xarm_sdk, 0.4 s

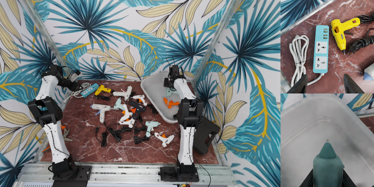R 591 -300 128, 58 -4 -81, -14 -99 -5, 40. L 549 400 135, 46 -37 -81, -61 -79 1, 56. Camera -65 -66 832, 62 -1 -78, 1 -100 1
right.set_servo_cartesian([590.5, -299.6, 127.7, -176.8, -35.5, -9.8])
right.set_gripper_position(366)
left.set_servo_cartesian([548.8, 400.4, 134.7, 179.0, -35.9, -37.2])
left.set_gripper_position(516)

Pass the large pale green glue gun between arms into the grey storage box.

right.set_servo_cartesian([594.9, -317.8, 60.9, -180.6, -31.5, -8.4])
right.set_gripper_position(0)
left.set_servo_cartesian([546.2, 404.4, 121.9, 178.8, -34.3, -37.8])
left.set_gripper_position(524)
